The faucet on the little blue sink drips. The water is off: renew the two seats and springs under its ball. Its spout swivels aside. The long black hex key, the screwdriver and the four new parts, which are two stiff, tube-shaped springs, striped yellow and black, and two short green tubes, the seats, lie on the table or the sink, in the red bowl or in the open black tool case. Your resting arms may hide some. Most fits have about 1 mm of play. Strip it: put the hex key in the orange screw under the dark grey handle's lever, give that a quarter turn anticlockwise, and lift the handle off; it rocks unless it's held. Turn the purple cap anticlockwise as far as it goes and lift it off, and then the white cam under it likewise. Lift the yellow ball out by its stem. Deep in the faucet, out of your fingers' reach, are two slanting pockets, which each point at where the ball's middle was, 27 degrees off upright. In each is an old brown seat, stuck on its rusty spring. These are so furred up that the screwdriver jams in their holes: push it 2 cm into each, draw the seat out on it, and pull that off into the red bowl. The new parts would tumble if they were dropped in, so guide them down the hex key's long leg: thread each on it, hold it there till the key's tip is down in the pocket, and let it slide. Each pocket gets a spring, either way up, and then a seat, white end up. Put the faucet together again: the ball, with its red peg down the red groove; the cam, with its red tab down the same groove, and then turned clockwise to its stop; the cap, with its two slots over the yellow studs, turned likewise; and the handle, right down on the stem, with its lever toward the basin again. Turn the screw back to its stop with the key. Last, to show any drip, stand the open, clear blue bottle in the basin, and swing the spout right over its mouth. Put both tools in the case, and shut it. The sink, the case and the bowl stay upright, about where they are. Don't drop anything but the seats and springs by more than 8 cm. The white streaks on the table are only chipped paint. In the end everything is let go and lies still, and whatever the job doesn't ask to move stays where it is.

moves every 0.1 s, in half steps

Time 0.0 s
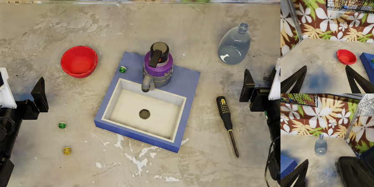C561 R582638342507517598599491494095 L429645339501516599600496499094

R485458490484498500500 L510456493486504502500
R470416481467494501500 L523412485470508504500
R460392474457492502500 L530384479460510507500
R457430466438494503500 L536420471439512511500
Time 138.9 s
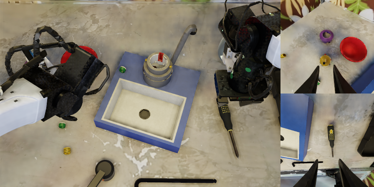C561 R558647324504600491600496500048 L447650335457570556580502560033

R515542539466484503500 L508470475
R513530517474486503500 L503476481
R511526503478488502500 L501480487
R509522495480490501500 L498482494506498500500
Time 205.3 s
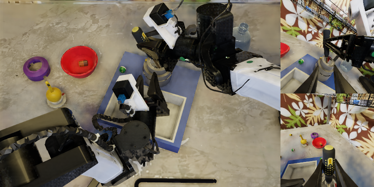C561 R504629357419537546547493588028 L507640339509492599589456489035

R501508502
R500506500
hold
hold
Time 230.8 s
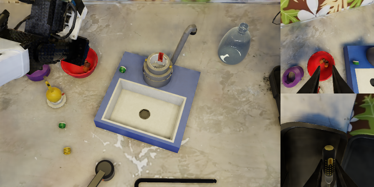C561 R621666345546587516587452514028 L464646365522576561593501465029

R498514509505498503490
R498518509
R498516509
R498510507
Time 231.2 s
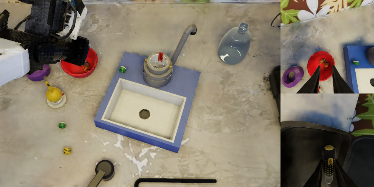C561 R621668345546587516587452514028 L464646365522576561593501465029

R498504509505498503490
R498502509
R498502507
R498502507
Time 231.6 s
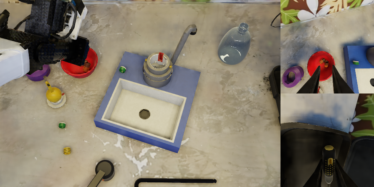C561 R621668346546587517587452514027 L464646365522576561593501465029

R497502505
R499500504
hold
hold
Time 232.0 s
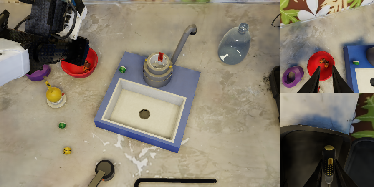C561 R621668346544588519587453514027 L464646365522576561593501465029

hold
hold
R500500500500500500514
R500500500500500500511
R499500498500500500510
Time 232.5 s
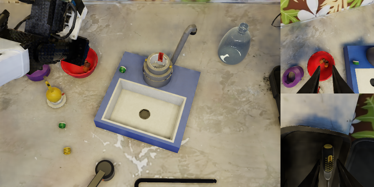C561 R621668347544588519587453514038 L464646365522576561593501465029

hold
hold
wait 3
R476460490
R451420480
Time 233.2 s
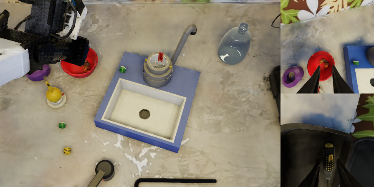C561 R620668345544588518587453515038 L464646365522576561593501465029

R431414467498492501500
R419420462498484501500
R424446457494482500500
R424480444486480502500
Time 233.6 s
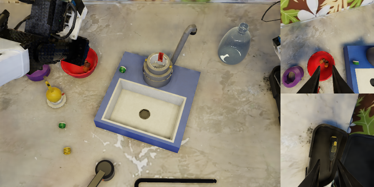C561 R608656341542588522586454523038 L464646365522576561593501465029

R421496439482476503500
R419498441482472503500
R418494444484470502500
R417492446487470504500
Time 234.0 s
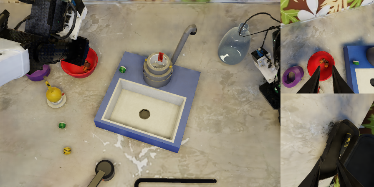C561 R595657333538590520582457538038 L464646365522576561593501465029

R419494446485470504500
R418494444485470504500
R418494444485470504500
R419496441483470505500
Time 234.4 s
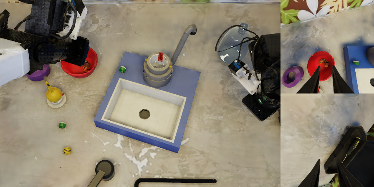C561 R582656326533592521575461554038 L464646365522576561593501465029

R419496439483470505500
R421496439483470505500
R420498437483470505500
R422498436483472505500
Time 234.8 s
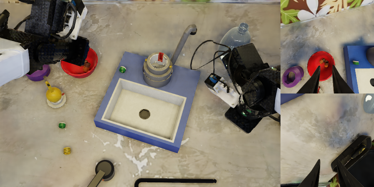C561 R569656319527594520564467569038 L464646365522576561593501465029

R424498436482474503500
R424496436482474503500
R426496435483476505500
R425494438485476504500
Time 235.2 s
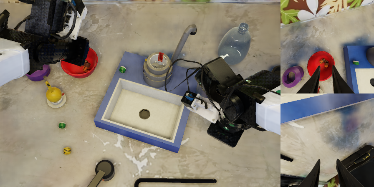C561 R556657311523596517551473582038 L464646365522576561593501465029

R423492440485476504500
R421490441485476504500
R420490445485476504500
R422492445482476503500
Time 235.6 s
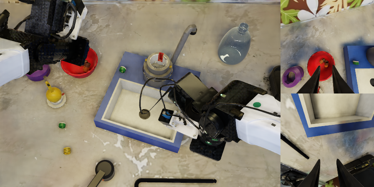C561 R543657303519597515537479590038 L464646365522576561593501465029

R424494442482476503500
R424492442482476503500
R424492442482476503500
R424492442482476503500
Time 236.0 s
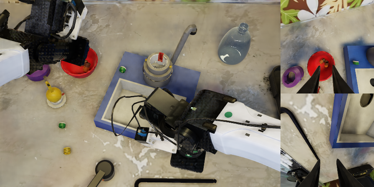C561 R530657295515598511523486596038 L464646365522576561593501465029

R428494443482476501500
R436494447484478500500
R450494456485484500500
R462498461487486499500
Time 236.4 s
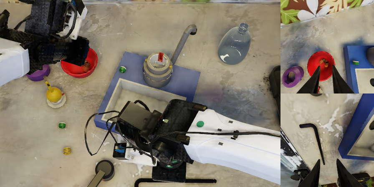C561 R520657289512599507511492599038 L464646365522576561593501465029

R470502467489488499500
R473506470489490499500
R476506473491490498500
R478502479492492500500
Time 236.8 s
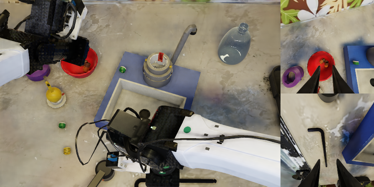C561 R517659285513599504507495600038 L464646365522576561593501465029

R476500482494492500500
R476500482494492502500
R476502482494492502500
R478502481494492502500
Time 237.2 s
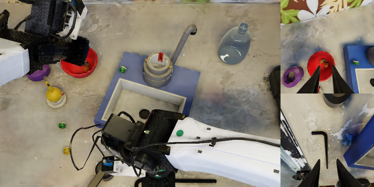C561 R515660284512599503504497600038 L464646365522576561593501465029

R482500486494492502500
R485496490496494501500
R487494491
R490494493
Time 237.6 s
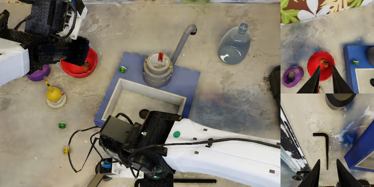C561 R514661283512599502503497600038 L464646365522576561593501465029

R492494492
R492494492
R493494491
R498498492
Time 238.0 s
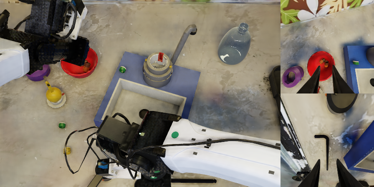C561 R512660283511599502502497600038 L464646365522576561593501465029

R505500495
R505500496
R504500499
hold
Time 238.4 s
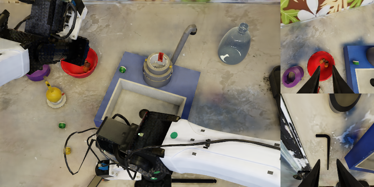C561 R513660282512599501501498600038 L464646365522576561593501465029

hold
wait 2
R501520504500502500493
R502536506500504500493
R502542508
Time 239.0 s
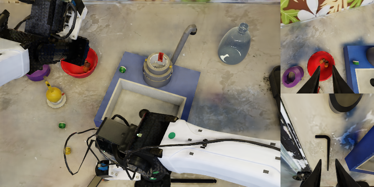C561 R512662282512599501501499600032 L464646365522576561593501465029

R504546505
R504542505
R502538506
R502530506
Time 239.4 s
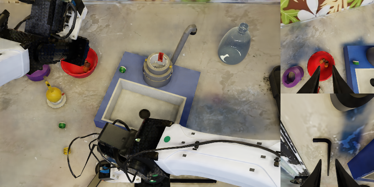C561 R513667282513599501501499600032 L464646365522576561593501465029

R502526506
R504526505
R507528504
R507530504
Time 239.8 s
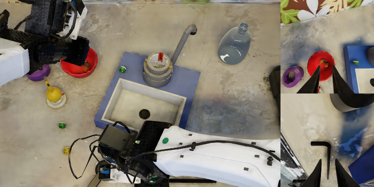C561 R512670283512599501501499600032 L464646365522576561593501465029

R507526504
R505520505
R507514504
R507512502
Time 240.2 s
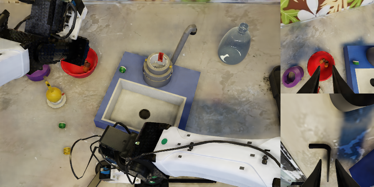C561 R512671283512599501501498600032 L464646365522576561593501465029

R509512502
R509512502
R509510502
R507508502
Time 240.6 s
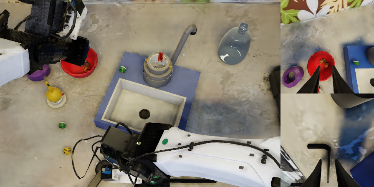C561 R513672283512599501502499600032 L464646365522576561593501465029

R502504501
hold
hold
hold
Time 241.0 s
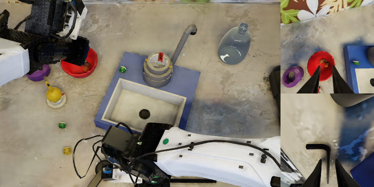C561 R513673283512599501502498600032 L464646365522576561593501465029

hold
R500500500500500500468
R500500500500500500468
R500500500500500500487
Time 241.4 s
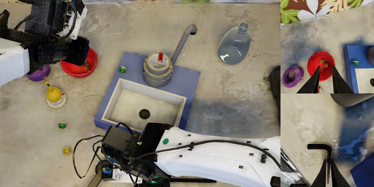C561 R513673283512599501502499600011 L464646365522576561593501465029

R500500500500500500489
R500500500500500500489
R500500500500500500489
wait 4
R498470501501500502490 L496506472494494502500
R496442501 L494512441486488502500
R495414504501500504490 L491514415480484501500
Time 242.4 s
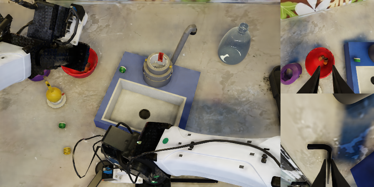C561 R513671283513599500502499600011 L464650361520579557594500466029

R491416505502500508490 L491494430486486502500
R511420503503500503490 L487484431488482501500
R534432497 L483492424486480502500
R549432497502500493490 L480504406480478503500
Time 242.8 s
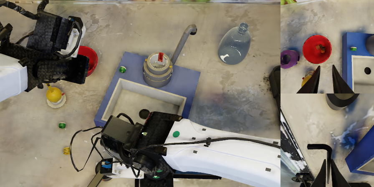C561 R514662283511599501503499600011 L463651350516583553596499472029

R535442501 L484502426482480503500
R544446500 L482502426482480503500
R551450503 L480504420482478503500
R563448503 L477510401478476504500
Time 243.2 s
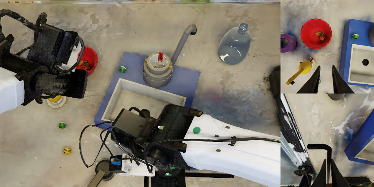C561 R520655283511599501504499600011 L462653338512588546598497480029

R556460501 L481502422483480505500
R539476498503496495490 L479502423483480505500
R520488499500496494490 L475506418481478505500
R512492499501496496490 L474512399476476504500
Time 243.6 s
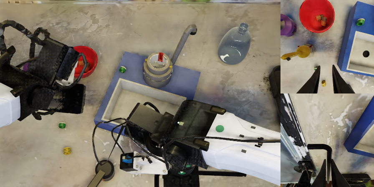C561 R525652283511599501504499600011 L461654327508592539599497487029

R510492499 L476506422481480505500
R508492500 L476506422481480505500
R504494501 L475508418479478508500
R501496502 L474510407477478508500
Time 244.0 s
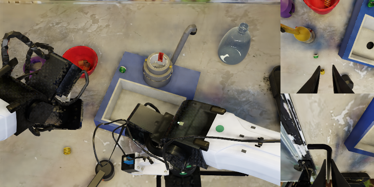C561 R526652283513599501503499600011 L460656316505595531600497495029

R496496501 L476506420481480507500
R494496502501500502490 L473510433483482507500
R494498500 L474514443485484506500
R492498500 L478516450487486506500
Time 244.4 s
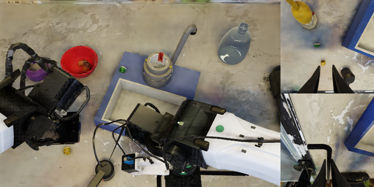C561 R526652283513599501503499600011 L458658307502597524600498502029

R492498500 L482514457489488505500
R492498502499500504490 L486508464493490504500
R492500502 L487506468493492504500
R492500500 L488504470493492504500
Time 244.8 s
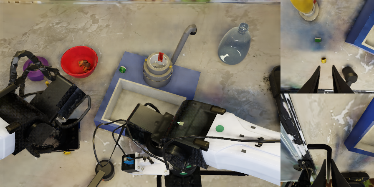C561 R526652283513599501502499600011 L457660303500598521600499505029

R490500501 L486504471493492504500
R490500501 L485506469493494504500
R492500500 L486504471493494504500
R492500500 L487500477495496504500
